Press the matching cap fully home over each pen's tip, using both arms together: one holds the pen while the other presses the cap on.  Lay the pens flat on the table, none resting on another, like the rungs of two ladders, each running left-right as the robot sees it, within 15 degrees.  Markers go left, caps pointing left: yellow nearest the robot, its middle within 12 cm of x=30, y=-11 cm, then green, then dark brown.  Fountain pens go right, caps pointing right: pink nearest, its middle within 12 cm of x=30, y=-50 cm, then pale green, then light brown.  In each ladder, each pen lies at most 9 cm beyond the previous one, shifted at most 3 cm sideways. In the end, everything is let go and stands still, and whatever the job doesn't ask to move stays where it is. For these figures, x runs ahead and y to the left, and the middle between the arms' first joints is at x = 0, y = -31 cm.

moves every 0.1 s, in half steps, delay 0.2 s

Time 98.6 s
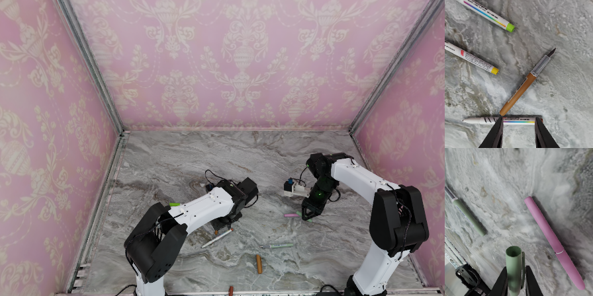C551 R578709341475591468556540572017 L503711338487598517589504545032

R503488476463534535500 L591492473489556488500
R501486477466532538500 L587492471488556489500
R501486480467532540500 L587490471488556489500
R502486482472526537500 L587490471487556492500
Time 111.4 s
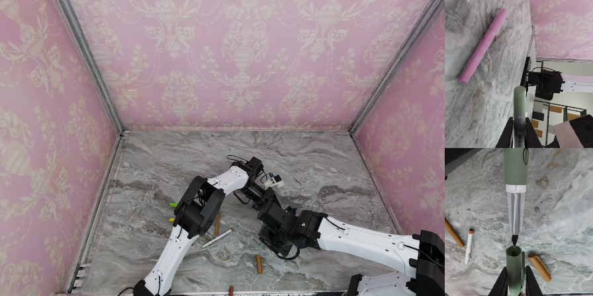C551 R539707320474595519577532445017 L558706342578529445522405480011

R502502496 L499504498
R502502496
R501502494
R502502496 L504498502
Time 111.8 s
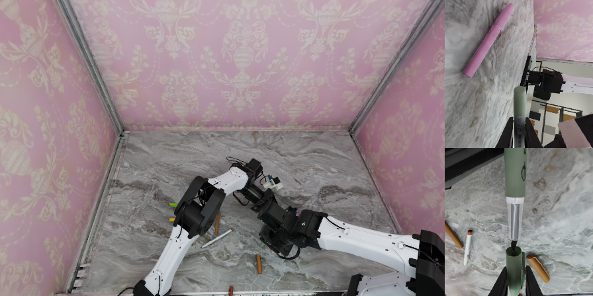C551 R539708320475595518577531445017 L557707341577530444525404484011

R502502496
R502502496
R502502496
R502502496
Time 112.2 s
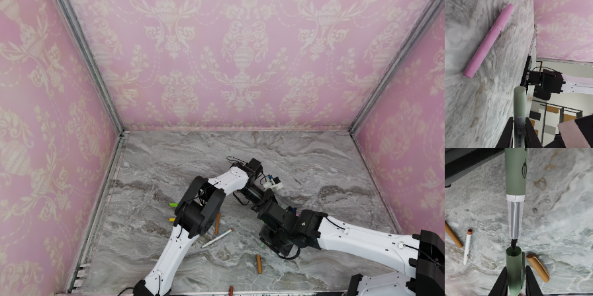C551 R539708320475595518578531445017 L557707341577530444525405484011

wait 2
R506502501
R506502505
R510500510 L499500498
R512500514 L498500497
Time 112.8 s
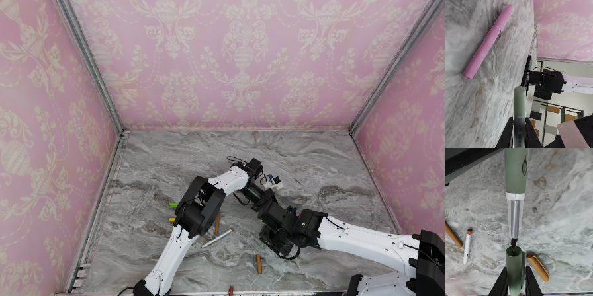C551 R539708320475595518577531445017 L557707341577530444525405483011

R514500513 L491502487
R512502514 L484502477
R510500510 L476502468
R507498510503494498500 L474498469507498500500
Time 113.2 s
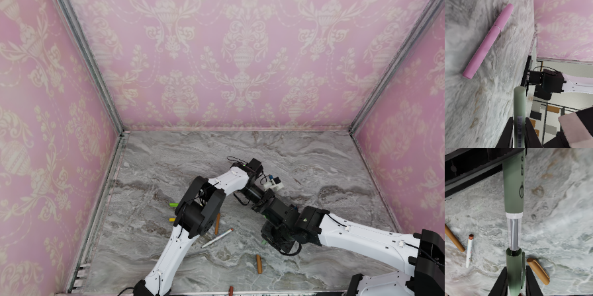C551 R541708322474595517576531443017 L557708341577529444525404484011

R518496529516498491500 L467494462504510502500
R531496549527502483500 L461494454502520506500
R541496562534504476500 L454496444498530508500
R556496578542510469500 L441502426488536511500
